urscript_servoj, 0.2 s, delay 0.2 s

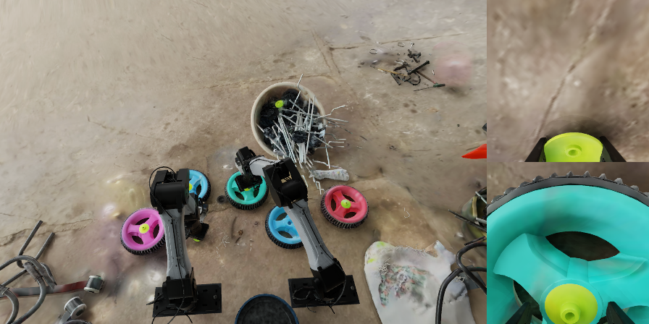R joints 23 155 108 -30 -3 1, 478 -1 65, 18 14 -98, 38 -92 -6, 62. L joints 2 140 49 0 0 22, 274 221 15, -1 0 -100, -36 -93 1, 43. Camera -130 34 1160, 56 -2 -83, -6 -100 -1
servoj([0.4025, 2.7111, 1.8878, -0.5300, -0.0512, 0.0104]) # right
rq_move(89) # right
servoj([0.0320, 2.4364, 0.8479, 0.0053, 0.0065, 0.3922]) # left
rq_move(140) # left

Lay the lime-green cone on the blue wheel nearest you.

servoj([0.4368, 2.5783, 1.7677, -0.5366, -0.1153, 0.1068]) # right
rq_move(87) # right
servoj([0.0965, 2.2832, 0.7641, -0.0451, 0.1026, 0.4228]) # left
rq_move(153) # left
